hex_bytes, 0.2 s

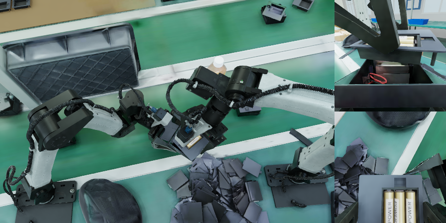R 60 690 237, -43 82 -37, -65 -1 76, 80. L 26 762 268, 84 2 -54, -54 0 -84, 82. Camera 884, -2 90 43, 100 2 0

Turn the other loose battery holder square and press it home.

8007FA8119248326DA4328008008008008008005BF
